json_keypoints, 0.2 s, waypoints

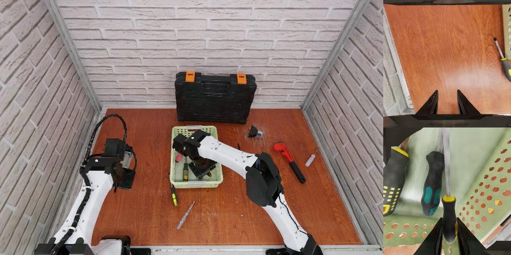R 315 -6 61, 14 -27 -95, 50 -81 30, 23. L 239 316 130, 30 8 -95, -16 -98 -13, 34. Camera -129 64 891, 64 0 -77, -1 -100 0
{"right": {"points": [298.7, 26.6, 175.8, 304.8, 12.1, 54.9, 326.2, -23.1, 67.9]}, "left": {"points": [202.5, 306.5, 244.3, 234.4, 289.9, 126.7, 243.0, 342.8, 134.0]}}

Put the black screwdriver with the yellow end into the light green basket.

{"right": {"points": [305.7, 23.1, 165.6, 320.6, -3.9, 49.2, 330.1, -20.1, 55.9]}, "left": {"points": [203.9, 309.6, 249.3, 241.0, 292.6, 133.3, 249.8, 345.5, 141.0]}}
